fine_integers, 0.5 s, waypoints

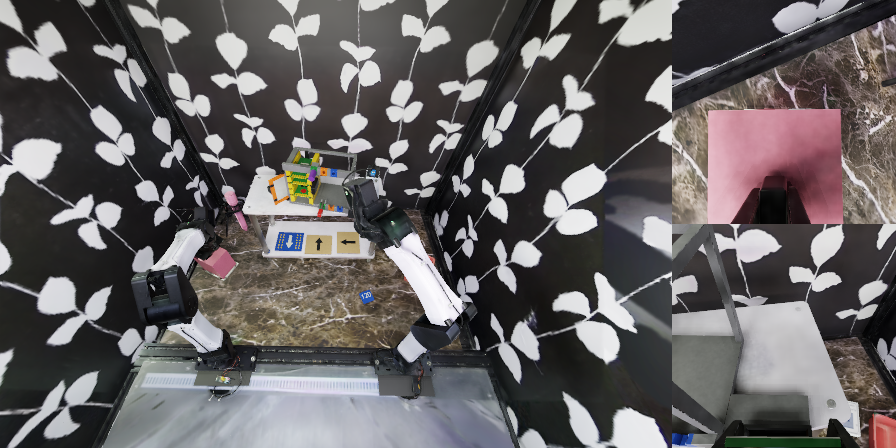R 368 -155 436, 89 -14 -43, -16 -99 0, 49. L 352 455 139, 21 42 -88, 91 -40 3, 14. Camera -125 -57 908, 64 0 -77, 2 -100 2
36794,-15458,43648,25751,-2084,16338,4913,35157,45479,13880,-23657,-15542,-6202,1394

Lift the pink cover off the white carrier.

36875,-15404,43568,25802,-2027,16330,656,32000,45281,14290,-23727,-15342,-5959,0
